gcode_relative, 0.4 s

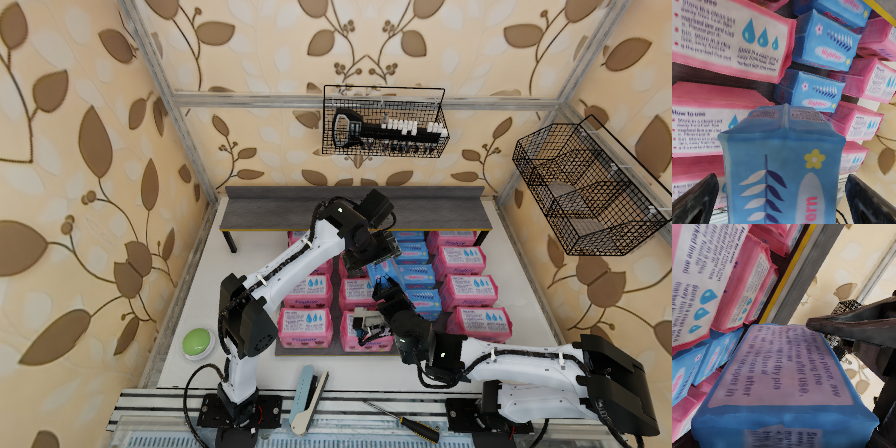R 250 -56 209, 97 18 -17, 6 49 87, 71. L 300 -33 226, 17 -40 -90, 24 -87 44, 92. Camera -123 69 882, 64 1 -77, 1 -100 0

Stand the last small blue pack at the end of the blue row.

T1 G91 G1 X0.0 Y0.0 Z0.0 A0.0 B0.0 C0.0 S30.6
T2 G91 G1 X0.1 Y-0.7 Z-1.6 A0.0 B0.0 C0.0 S92.3
